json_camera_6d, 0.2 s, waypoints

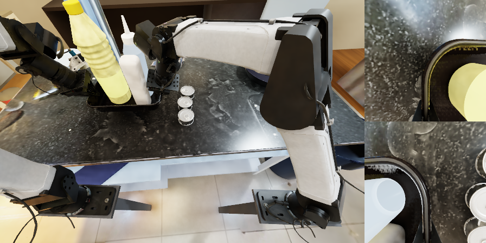R -81 -109 512, -24 29 93, 97 12 21, 5. L -328 -105 507, 26 27 93, 96 -19 -21, 6. Camera 459, -1 -56 -83
{"right": {"position": [-0.081, -0.109, 0.512], "rotation": [0.044, -0.950, 0.311, 0.970, 0.116, 0.215], "gripper": 0.005}, "left": {"position": [-0.328, -0.105, 0.507], "rotation": [-0.116, -0.944, 0.308, 0.960, -0.187, -0.210], "gripper": 0.006}}

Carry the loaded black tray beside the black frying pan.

{"right": {"position": [-0.051, -0.108, 0.512], "rotation": [0.051, -0.951, 0.304, 0.971, 0.119, 0.209], "gripper": 0.000}, "left": {"position": [-0.298, -0.106, 0.508], "rotation": [-0.109, -0.946, 0.305, 0.958, -0.182, -0.222], "gripper": 0.000}}
